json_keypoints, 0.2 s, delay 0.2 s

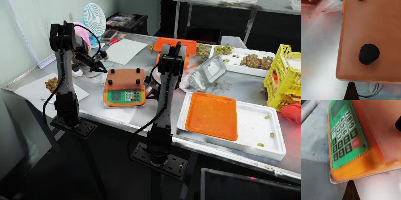R 360 10 42, -23 77 -60, 96 29 0, 0. L 430 340 87, 39 -64 -67, -88 -48 -6, 0. Camera -364 -346 731, 68 32 -66, 42 -91 0
{"right": {"points": [387.8, -82.3, 113.6, 350.1, 6.8, 41.9, 369.3, 12.6, 41.8]}, "left": {"points": [384.0, 415.8, 167.0, 421.7, 334.9, 86.2, 439.3, 344.4, 87.4]}}

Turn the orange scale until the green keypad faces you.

{"right": {"points": [378.5, -76.5, 115.0, 337.6, 8.5, 40.2, 356.5, 14.8, 39.7]}, "left": {"points": [388.7, 405.2, 143.6, 420.7, 320.9, 63.7, 438.6, 330.0, 63.8]}}
